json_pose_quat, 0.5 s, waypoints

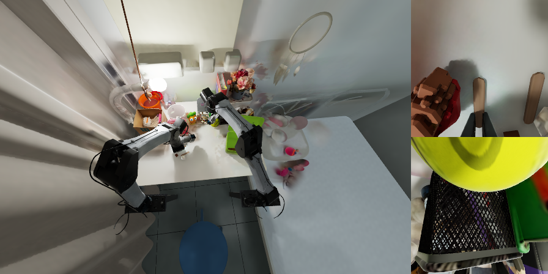R 523 -150 110, 47 -50 -73, 77 64 5, 24. L 305 149 13, 1 0 -100, -93 -36 -1, 9. Camera 51 2 730, 41 -3 -91, -4 -100 2
{"right": {"position": [0.523, -0.150, 0.110], "rotation": [0.344, 0.404, 0.837, -0.134], "gripper": 0.024}, "left": {"position": [0.305, 0.149, 0.013], "rotation": [0.002, -0.825, 0.566, -0.002], "gripper": 0.009}}

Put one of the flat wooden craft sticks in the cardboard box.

{"right": {"position": [0.522, -0.150, 0.111], "rotation": [0.341, 0.403, 0.838, -0.135], "gripper": 0.023}, "left": {"position": [0.305, 0.150, 0.028], "rotation": [0.003, -0.824, 0.566, 0.001], "gripper": 0.000}}
